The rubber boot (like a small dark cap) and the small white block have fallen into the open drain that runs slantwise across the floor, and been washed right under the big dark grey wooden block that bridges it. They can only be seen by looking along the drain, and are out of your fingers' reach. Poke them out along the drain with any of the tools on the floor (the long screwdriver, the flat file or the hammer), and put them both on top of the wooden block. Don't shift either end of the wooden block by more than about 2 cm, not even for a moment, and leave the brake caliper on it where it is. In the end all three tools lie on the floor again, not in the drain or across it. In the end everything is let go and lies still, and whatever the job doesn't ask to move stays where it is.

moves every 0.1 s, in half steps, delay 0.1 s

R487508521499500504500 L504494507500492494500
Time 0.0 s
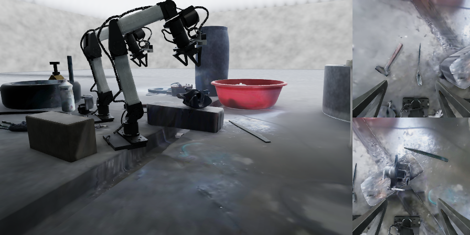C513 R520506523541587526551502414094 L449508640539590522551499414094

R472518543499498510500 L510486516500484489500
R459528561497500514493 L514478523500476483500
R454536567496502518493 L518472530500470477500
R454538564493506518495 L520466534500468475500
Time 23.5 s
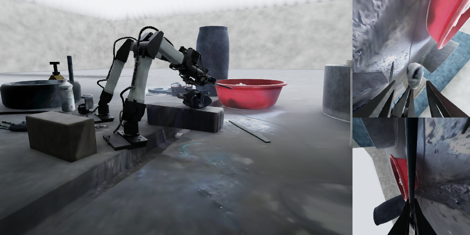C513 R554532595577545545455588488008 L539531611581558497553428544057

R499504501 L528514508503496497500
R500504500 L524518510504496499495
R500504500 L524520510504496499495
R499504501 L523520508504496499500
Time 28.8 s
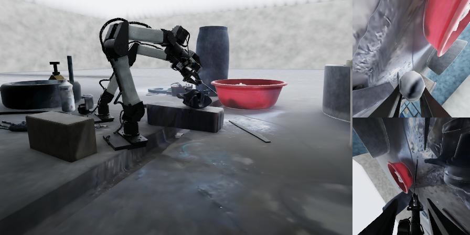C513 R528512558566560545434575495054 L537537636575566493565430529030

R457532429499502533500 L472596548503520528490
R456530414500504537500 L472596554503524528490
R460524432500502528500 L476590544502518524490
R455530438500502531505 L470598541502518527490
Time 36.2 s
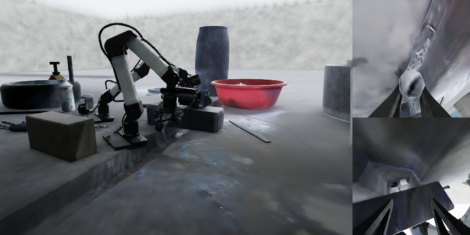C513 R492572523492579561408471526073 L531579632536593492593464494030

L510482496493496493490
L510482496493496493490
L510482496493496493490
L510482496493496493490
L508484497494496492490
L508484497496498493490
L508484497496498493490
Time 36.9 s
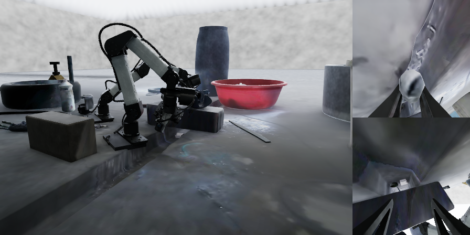C513 R492572523492579561408471526073 L531580632536593492593464496030

L510480499497500492490
L511480500499500493490
L508482500499500493490
L506484500
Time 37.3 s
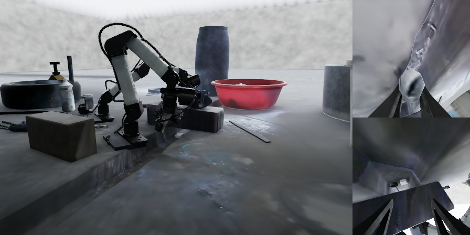C513 R492572523492579561408471526073 L532580631537592490593463497030

L506484503
L503484503
L501484501
L501484501
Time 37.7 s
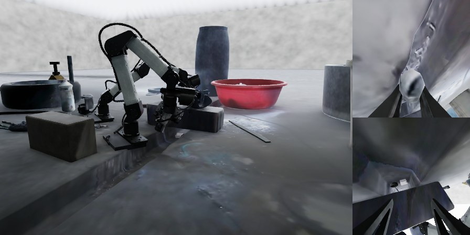C513 R492572523492579561408471526073 L532579631538592490592462497030

L501486501
L501494501
hold
L499506499
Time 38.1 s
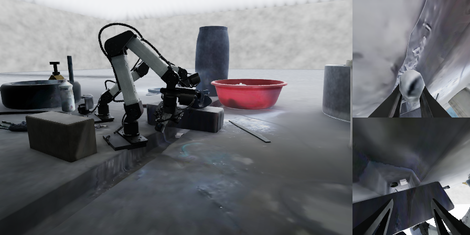C513 R492572523492579561408471526073 L533577631539591490592460497030

L500506500
L500506500
L499506501
L500504500
L500504500
L500504500
L500504500
L500504500
L501510499
L504514499501502501490
L507520499
L508524500
L507524501
L507524501
L507526493500502503490
L507528484
L508528477499504504490
L507530470499506504490
L506532469500506506490
L504534470499506507490
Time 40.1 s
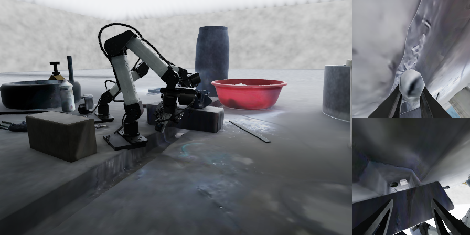C513 R492572523492579561408471526073 L533577629539591490592460495030

L503534472499504507490
L500536472499504507490
L498536473497504508490
L497538472497504508490
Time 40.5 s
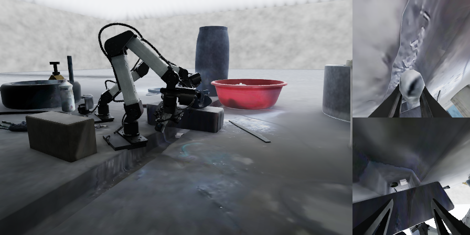C513 R492572523492579561408471526073 L534577625539591489591460493030

L496538470497504508490
L496540470497504508490
L494540469496504510490
L493542467496504510490
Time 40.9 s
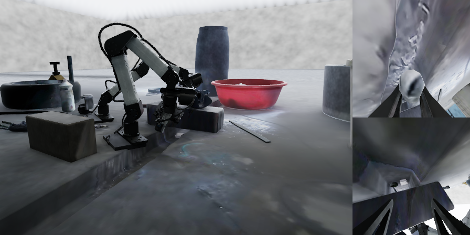C513 R492572523492579561408471526073 L535577622539591488591460491030

L491542466496504510490
L491544466496504510490
L490544465496504510490
L489546466494506511490
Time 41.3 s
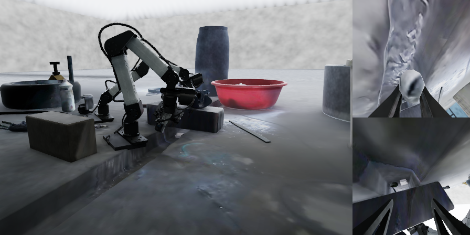C513 R492572523492579561408471526073 L535577618538592487591460489030

L489544466494506511490
L489542466496506510490
L489544472497504511490
L489544472497504511490
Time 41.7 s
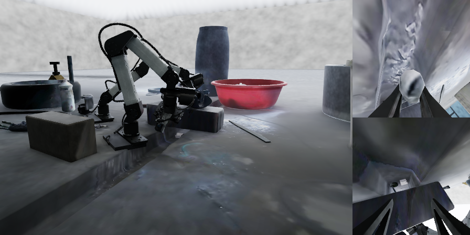C513 R492572523492579561408471526073 L535578615537592485591461487030

L487544473497504511490
L487544476497502511490
L486546475496502513490
L486546472496504513490
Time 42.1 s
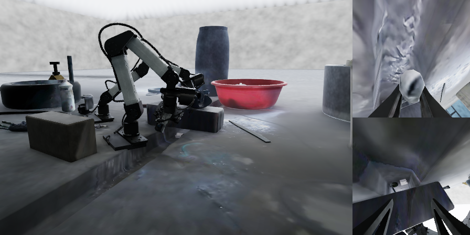C513 R492572523492579561408471526073 L536578612537592485591461486030

L484546473496504513490
L484546479496502513490
L483546483497502511490
L484546487497500511490
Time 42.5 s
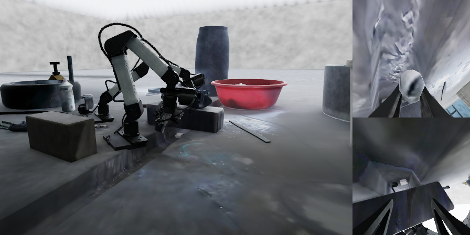C513 R492572523492579561408471526073 L536578610537591484591461485030

L484546487497500511490
L489542489497500511490
L489540489499502510490
L489536492499502510490
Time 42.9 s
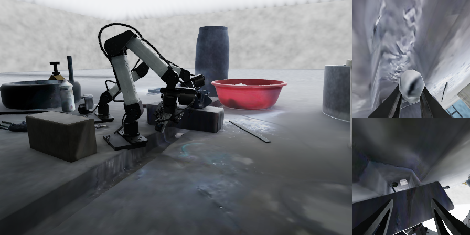C513 R492572523492579561408471526073 L535581609535592483592463485030

L490522496499500507490
L494508500
L496502501
L496502501
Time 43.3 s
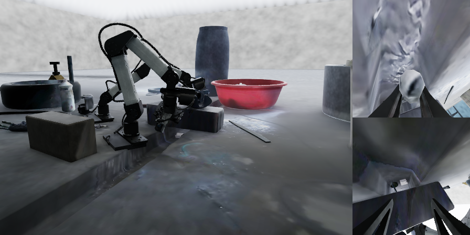C513 R492572523492579561408471526073 L534583609533593483593465486030

L496502501
L496502501
L496500501
L496500501
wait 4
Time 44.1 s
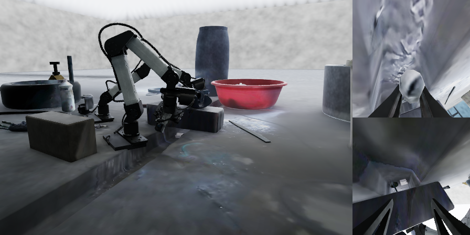C513 R492572523492579561408471526073 L534584609532593482593466486030

L503498503
L503498503
L501490510499500496490
L500484517496498496490
L500478531496498493490
L500472542496496493490
L503468565499494490490
L507462578501492487490
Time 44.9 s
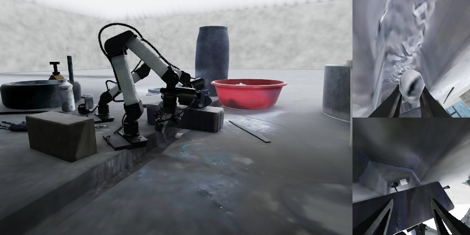C513 R492572523492579561408471526073 L533584611532593481593466488030

L512458582503492486490
L514454579504494484490
L516460555503498486490
L513470547504498487490
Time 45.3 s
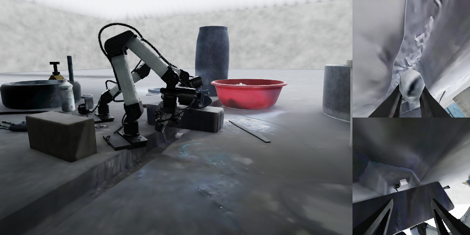C513 R492572523492579561408471526073 L533581623536592484593463494030

L511476537504500490490
L513478538506500491490
L513478541507498490490
L510484535506498491490
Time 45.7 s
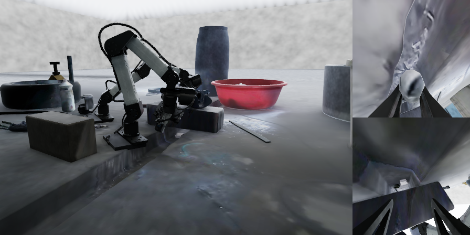C513 R492572523492579561408471526073 L534579627538591486592461494030

L507488533507498493490
L510490532507498493490
L511490534508498491490
L514490540510498493490
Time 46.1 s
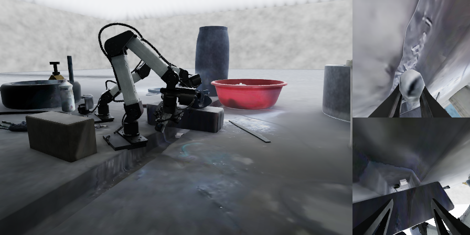C513 R492572523492579561408471526073 L534579629539591487592460495030

L516492538511498491490
L517494534513500493490
L511494528511500494490
L511492525510500493490
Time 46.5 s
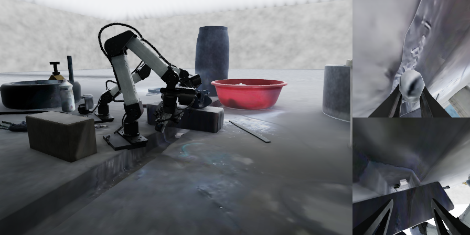C513 R492572523492579561408471526073 L535579631539591487592460495030

L510490524510500493490
L510488524510500493490
L511488525510500493490
L510488524510500493490
L511488523508498494490
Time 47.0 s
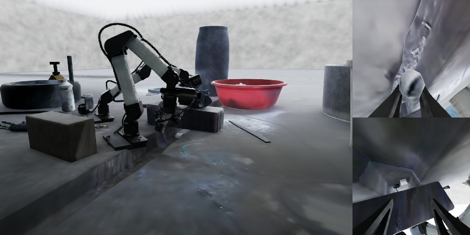C513 R492572523492579561408471526073 L535580631539591488592460495030

L510488518508498494490
L510490516506498494490
L507492510504500496490
L506494506
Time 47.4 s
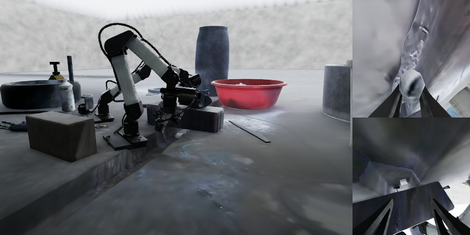C513 R492572523492579561408471526073 L536579634541591491591459494030

L503494497
L504494496
L503494497
L503494497
L503496497
L503496497
L503496497
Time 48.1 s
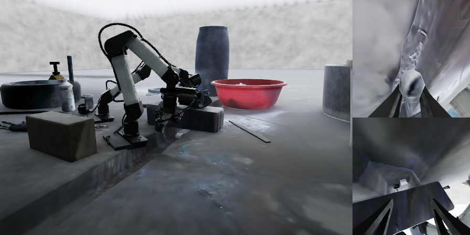C513 R492572523492579561408471526073 L536579634541591492591458493030

L501498496
L499500496
L497502494
L497502494
L496496504
L496492513496498499490
L493488524
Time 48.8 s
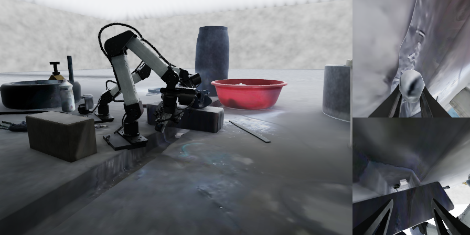C513 R492572523492579561408471526073 L537578635542590492590457493030

L490492527499500499490
L490494521
L492500511
L494498506497502500490
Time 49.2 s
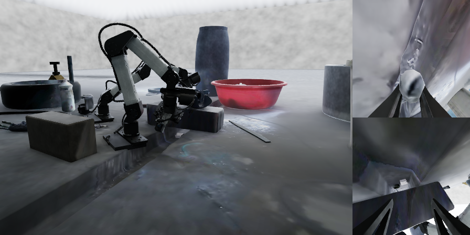C513 R492572523492579561408471526073 L536576640544590494589456494030

L494500506
L492506506497502503490
L492508503
L493514496
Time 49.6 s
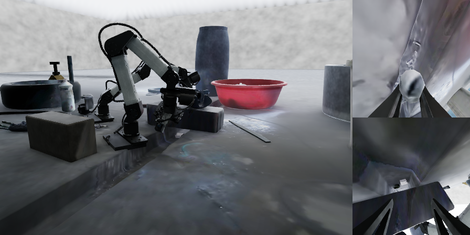C513 R492572523492579561408471526073 L537575643546589496589454494030

L491516492
L493516490
L491516492
L493516490
L493516490
L493516490
L493516490
L491516492
L491516492
L491514492
L494510492
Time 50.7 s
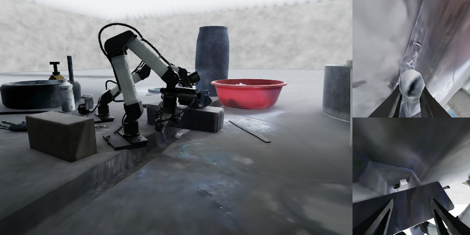C513 R492572523492579561408471526073 L536575642545589495589455493030

L497506494
L497504497
L499504499
hold
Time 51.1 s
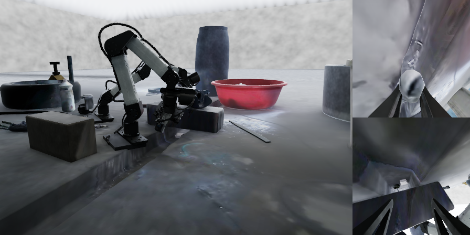C513 R492572523492579561408471526073 L536576642544589494589455494030

hold
L499504493
L497508486500502503490
L497508480
L503500480501502501490
L506494477
L510490473503504500490
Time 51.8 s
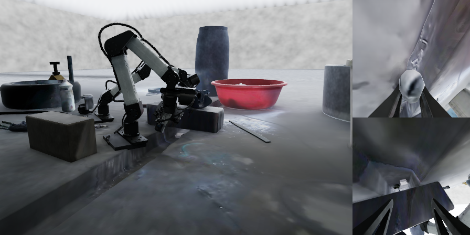C513 R492572523492579561408471526073 L534579640542590492590458494030

L508490472
L507490473503504500490
L503492475
L501492476501502501490
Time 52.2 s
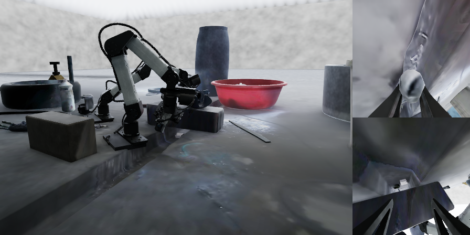C513 R492572523492579561408471526073 L535580636541591490590458492030

L501490476503504500490
L501488473
L503486472503504500490
L501484473
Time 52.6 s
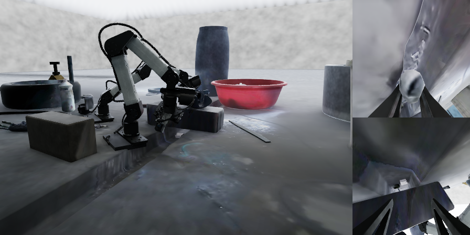C513 R492572523492579561408471526073 L535582633540591488591459491030

L501480473504504501490
L501478473504504501490
L501476473506504500490
L500478475504504501490
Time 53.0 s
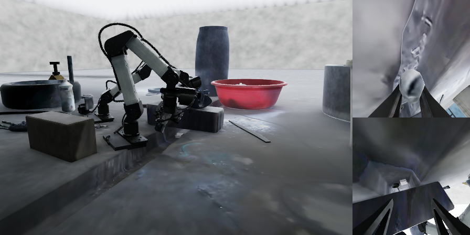C513 R492572523492579561408471526073 L535582629539591487591459490030

L498478476
L498478476504504501490
L497478475
L496478473
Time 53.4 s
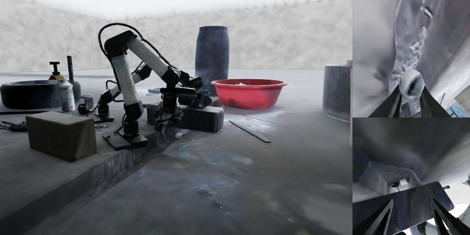C513 R492572523492579561408471526073 L536583625538591485591460488030

L494480472504504501490
L497476472504504501490
L503468475507504499490
L503466475507504499490
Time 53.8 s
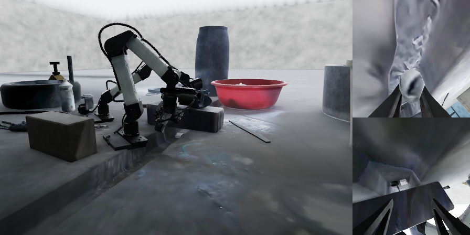C513 R492572523492579561408471526073 L535585622536592483591462487030

L501466482507504499490
L500468486507502499490
L499468487506502500490
L499468487506502500490
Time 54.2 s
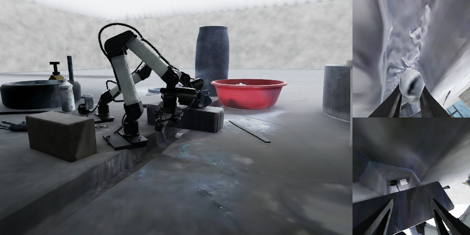C513 R492572523492579561408471526073 L535585619536592483591462485030

L499468490506502500490
L499468493507500499490
L499468496507500499490
L499468499506500497490
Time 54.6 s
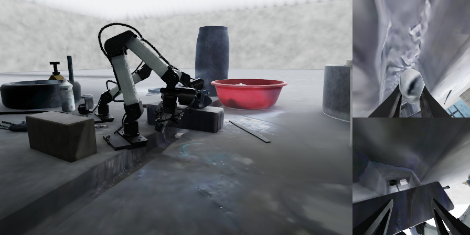C513 R492572523492579561408471526073 L535585618535592482591462484030

L499468499506500497490
L499468499506500497490
L501468499506500497490
L503468500
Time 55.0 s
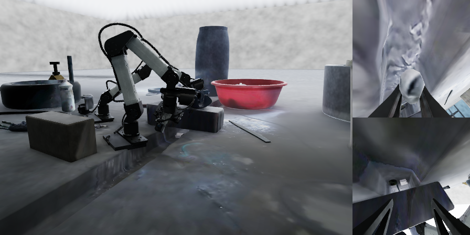C513 R492572523492579561408471526073 L535584617535592483591463484030

L503476503
L501486507
L501496507
L500502506
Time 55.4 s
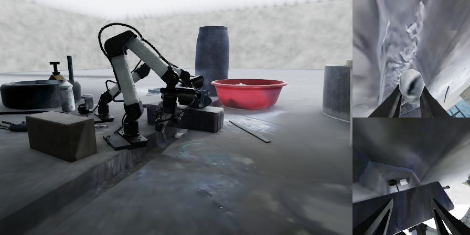C513 R492572523492579561408471526073 L535581616536592484591462483030

L501502504
L501502504
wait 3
L507502507499498499490
L510502516500496497490
L514502523500494497490
L516504530500492497490
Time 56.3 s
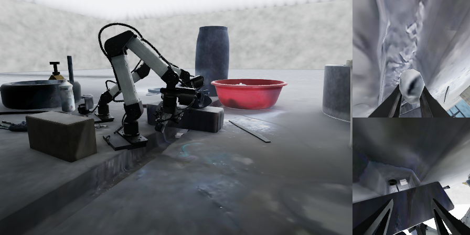C513 R492572523492579561408471526073 L535580617536592484591461483030

L517508534499490496490
L513524535499490499490
L506534525497492503490
L506536517497494503490
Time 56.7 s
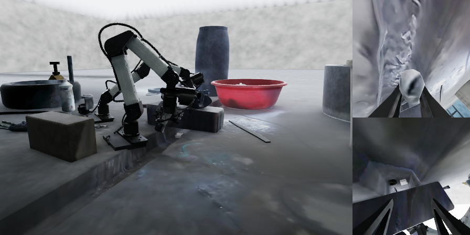C513 R492572523492579561408471526073 L537576620540590486589458484030

L504542501497496506490
L499550490494496509490
L497552483494498509490
L496552479494498511490
L494554475494498511490
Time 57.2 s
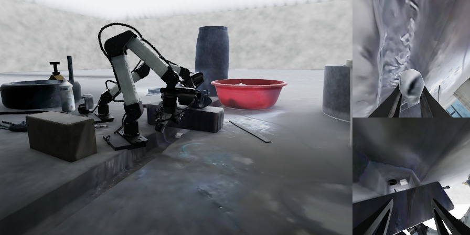C513 R492572523492579561408471526073 L538575621541590486589457485030

L493556467494500511490
L494556463494500511490
L491558463494500511490
L489560466493500513490
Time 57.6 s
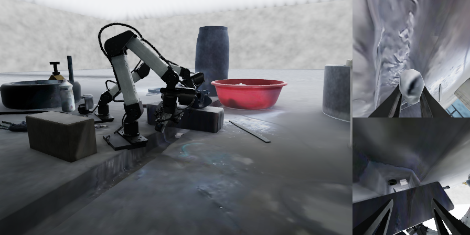C513 R492572523492579561408471526073 L538575618541590485589457484030

L487560468494500514490
L490556468494500511490
L489556466496500513490
L487558465494500514490
